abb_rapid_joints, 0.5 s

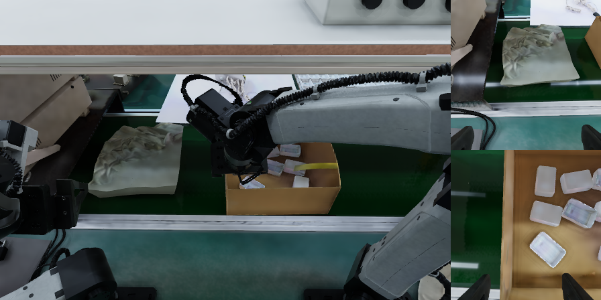R joints 54 86 61 -44 27 45, 258 -18 126, 56 1 -83, 5 -100 3, 65. L joints -53 8 53 -91 -41 -35, 106 284 225, 84 -2 -55, -2 -100 0, 94. Camera -158 1 559, 73 2 -68, 1 -100 -1
T_ROB_R: MoveAbsJ [53.8,85.6,61.3,-43.6,26.6,44.6], vmax, fine, tool0;
T_ROB_R: g_MoveTo 65.4;
T_ROB_L: MoveAbsJ [-53.2,8.3,53.0,-91.2,-41.3,-34.9], vmax, fine, tool0;
T_ROB_L: g_MoveTo 94.0;

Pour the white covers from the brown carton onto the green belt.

T_ROB_R: MoveAbsJ [54.5,90.3,66.5,-44.5,25.9,46.1], vmax, fine, tool0;
T_ROB_R: g_MoveTo 65.0;
